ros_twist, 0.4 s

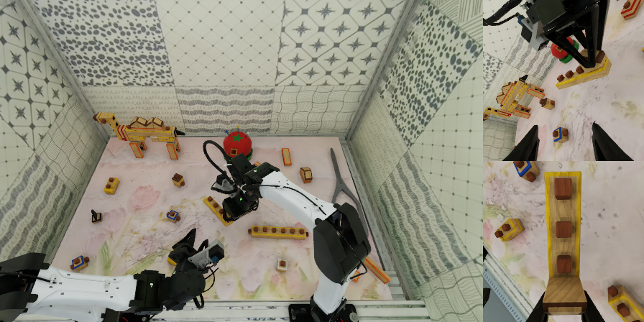R 268 -29 128, -5 45 -89, 61 -69 -38, 30. L 186 58 153, 95 -21 -24, -32 -57 -76, 52. Camera -107 -68 869, 63 0 -77, -1 -100 0

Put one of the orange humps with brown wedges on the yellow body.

right_twist: {linear: {x: -0.019, y: 0.004, z: 0.039}, angular: {x: 0.24, y: 0.44, z: -0.47}}
right_gripper: {position: 0.000}
left_twist: {linear: {x: 0.016, y: -0.072, z: -0.020}, angular: {x: -0.06, y: -0.16, z: -0.06}}
left_gripper: {position: 0.051}
